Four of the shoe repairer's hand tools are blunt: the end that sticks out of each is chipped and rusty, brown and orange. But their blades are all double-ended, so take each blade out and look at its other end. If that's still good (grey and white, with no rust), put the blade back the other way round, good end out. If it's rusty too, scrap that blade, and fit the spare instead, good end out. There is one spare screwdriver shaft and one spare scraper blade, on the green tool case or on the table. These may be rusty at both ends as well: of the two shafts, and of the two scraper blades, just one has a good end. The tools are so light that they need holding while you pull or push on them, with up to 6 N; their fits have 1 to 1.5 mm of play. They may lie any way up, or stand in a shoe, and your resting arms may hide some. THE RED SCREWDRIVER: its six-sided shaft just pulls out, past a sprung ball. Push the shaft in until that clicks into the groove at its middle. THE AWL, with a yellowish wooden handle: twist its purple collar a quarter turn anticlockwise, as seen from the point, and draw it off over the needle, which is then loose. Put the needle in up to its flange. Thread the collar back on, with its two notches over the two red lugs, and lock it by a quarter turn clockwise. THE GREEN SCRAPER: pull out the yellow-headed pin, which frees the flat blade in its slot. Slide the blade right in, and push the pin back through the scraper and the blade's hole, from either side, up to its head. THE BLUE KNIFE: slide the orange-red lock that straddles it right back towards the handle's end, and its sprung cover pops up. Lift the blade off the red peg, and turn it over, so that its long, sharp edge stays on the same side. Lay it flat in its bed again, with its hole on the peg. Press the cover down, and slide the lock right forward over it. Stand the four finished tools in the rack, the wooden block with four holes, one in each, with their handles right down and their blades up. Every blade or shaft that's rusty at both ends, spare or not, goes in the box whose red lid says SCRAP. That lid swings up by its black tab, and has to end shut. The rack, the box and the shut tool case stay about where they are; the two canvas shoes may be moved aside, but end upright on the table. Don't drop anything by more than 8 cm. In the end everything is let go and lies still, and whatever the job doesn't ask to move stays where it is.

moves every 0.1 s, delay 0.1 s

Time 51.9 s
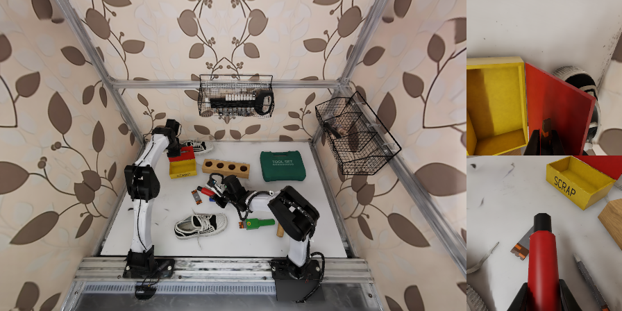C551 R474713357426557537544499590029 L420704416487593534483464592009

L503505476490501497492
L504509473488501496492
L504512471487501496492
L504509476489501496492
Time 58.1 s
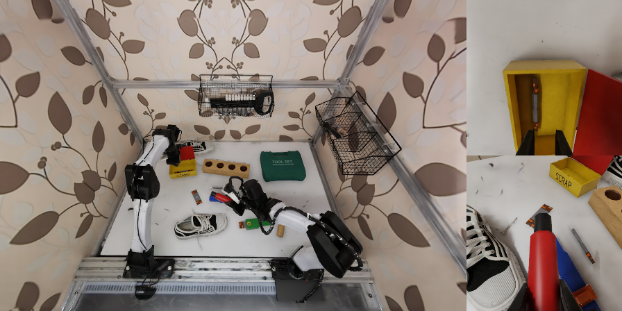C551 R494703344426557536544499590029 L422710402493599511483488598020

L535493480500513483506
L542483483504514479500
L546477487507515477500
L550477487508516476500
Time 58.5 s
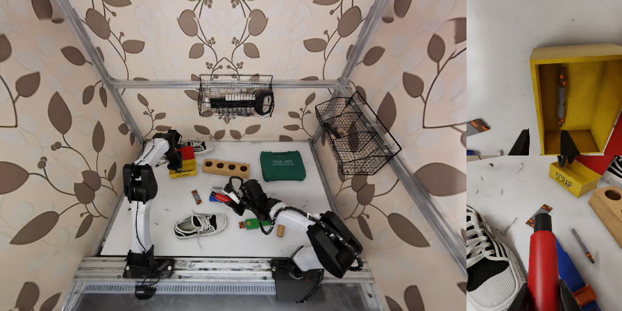C551 R494703344426557536544499590029 L428714395507600505491496599028

L551479487507516476500
L550482485506516476500
L538483491512532483500
L525482496519548491500
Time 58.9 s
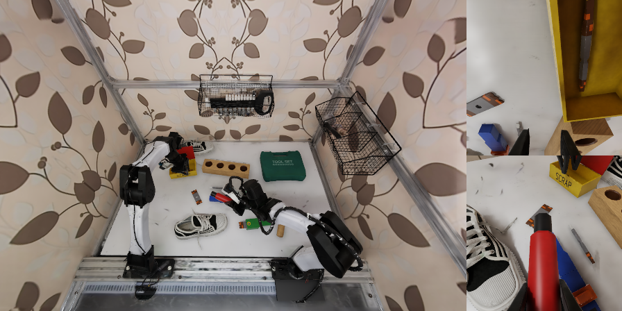C551 R494703344426557536544499590029 L440712389527596504504494600028

L515481501525560496500
L510482502529567499500
L509483501530570501500
L508483500531572502500
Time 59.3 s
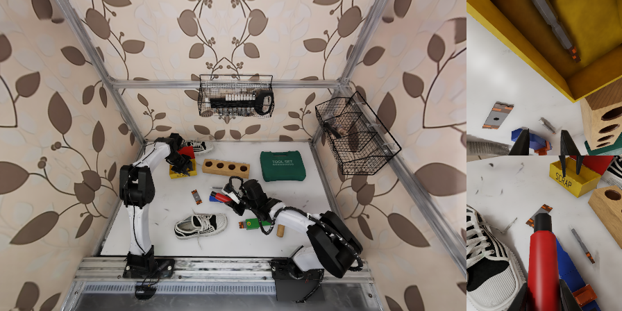C551 R494703344426557536544499590029 L443712389533594504553478582028

L507483500531573502500
L507483500531573502500
L507483500531574502500
L507483500531574502500
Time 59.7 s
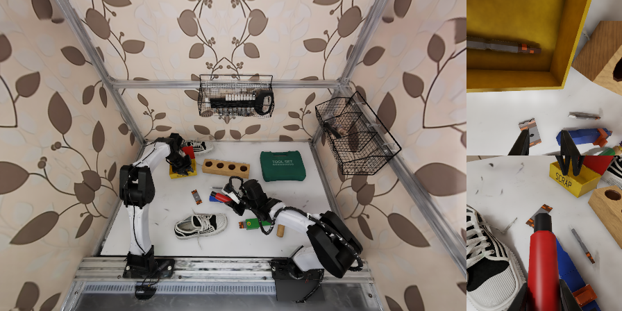C551 R494703344426557536544499590029 L443712389533594503591467524028

L507483500531574502500
L507483501531574502500
L507483501532574502500
L507483501532574502500
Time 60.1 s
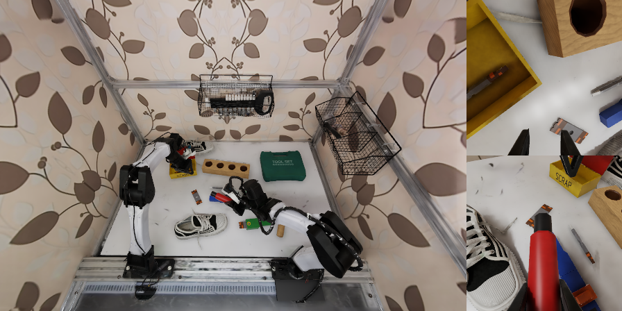C551 R494703344426557536544499590029 L443712388533594503584472453028

L507483501527562501500
L507483501523550500500
L508483501519540499500
L508483501518535499500
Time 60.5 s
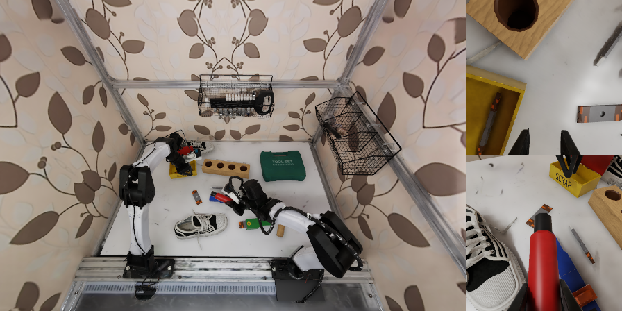C551 R494703344426557536544499590029 L443712388533594503544487411028

L520486495515529492500
L532489489512524485500
L543491484509521479500
L549489484508519476500
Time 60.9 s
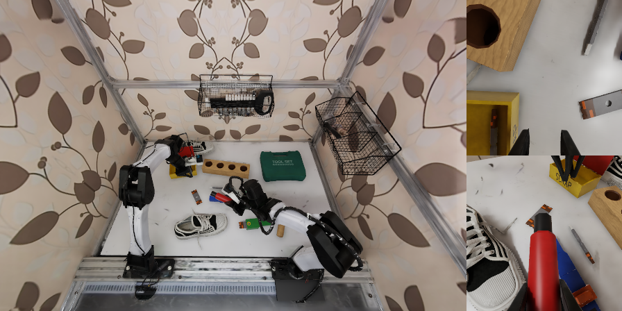C551 R494703344426557536544499590029 L446714386537593501519494402028

L549487487508517475500
L545484489508515476500
L540482491508512478500
L530480495507509482500
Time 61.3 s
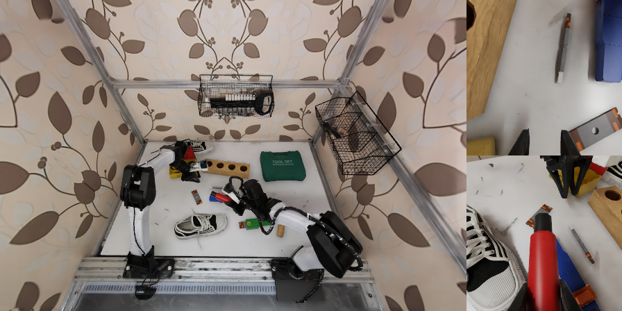C551 R494703344426557536544499590029 L456717380552585495504492400028

L527479496507508484500
L525479496506507485500
L524482494505507486500
L523483493505506487500
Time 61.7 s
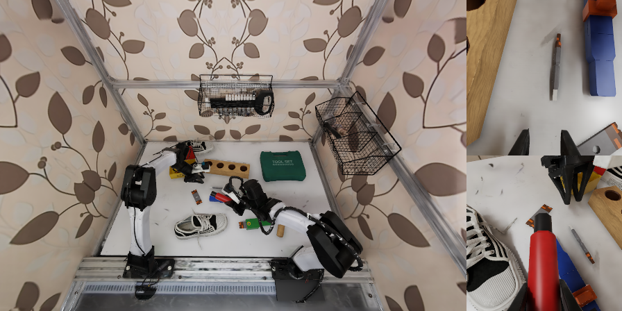C551 R494703344426557536544499590029 L461717379560580494497495400028

L521483493504506488500
L520484494504506488500
L520483495504506488500
L519484494504505489500
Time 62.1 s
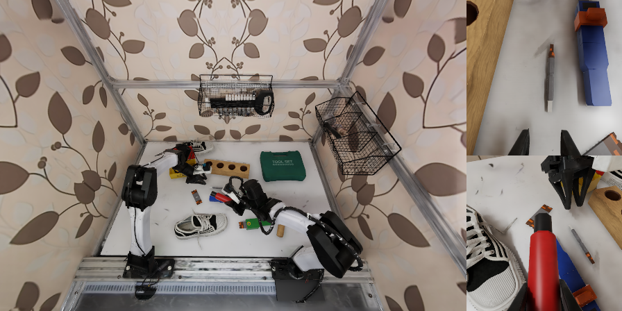C551 R494703344426557536544499590029 L465717378564577493493496400028

L516486494503504491500
L514486495503503492500
L512484497503503492500
L511484498503503493500
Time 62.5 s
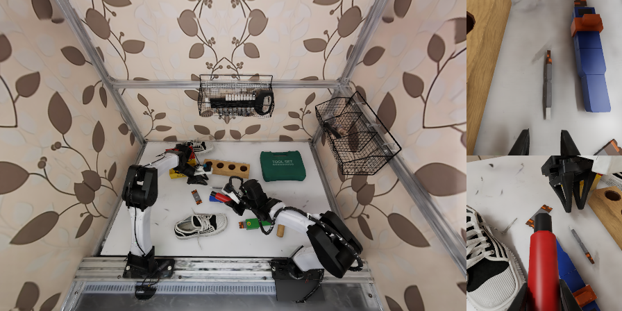C551 R494703344426557536544499590029 L466718377566575492492497400028

L510484497503503493500
L510484497502502493500
L509485498502502494500
L506487499502501496500
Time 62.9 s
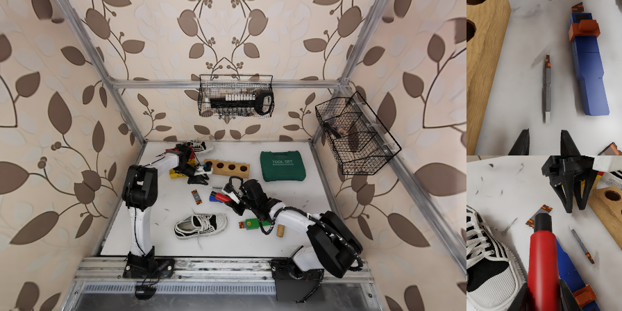C551 R494703344426557536544499590029 L468716377568573492490498401028

L504491500502501497500
L501496500
hold
L499503500
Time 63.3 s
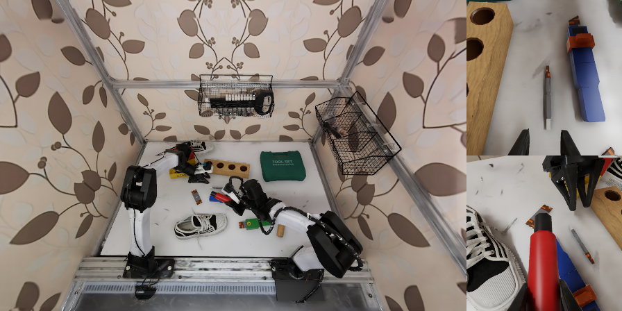C551 R494703344426557536544499590029 L469713377571570492489500401028

L499502500
L499502500
L499502500
L499502500
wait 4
L506514499499499501500
L513527497499498502500
L518535496499497502500
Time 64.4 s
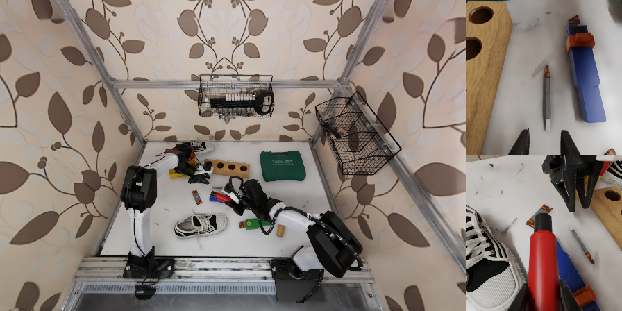C551 R494703344426557536544499590029 L470715376571570493489501401028

L517535499499497502500
L513532504500497502500
L508532508500497502500
L506536505499497502500
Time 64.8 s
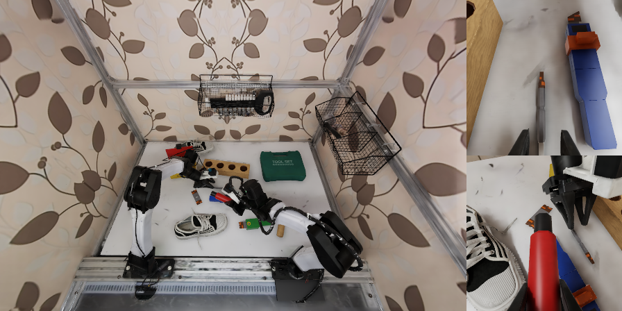C551 R494703344426557536544499590029 L475721374571570493489502401028

L504532502498498503500
L503527501498499503500
L501519502498499502500
L499516502498498502500
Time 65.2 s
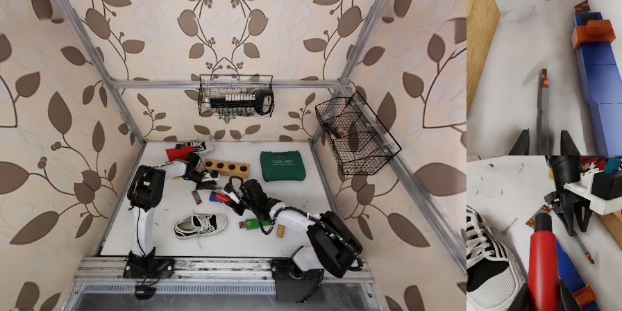C551 R494703344426557536544499590029 L477726375571570494490502401028

L499516501497498502500
L498516500497498503500
L498516499497499503500
L498516499496499503500
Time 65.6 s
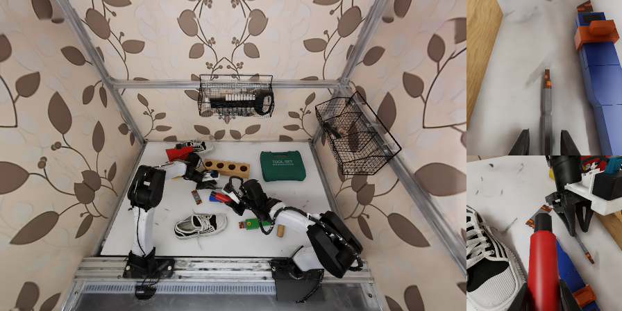C551 R494703344426557536544499590029 L477726375571570495490503401028

L498514499497499502472
L499509500498499502472
L500502501500499501489
L499502500499500501492
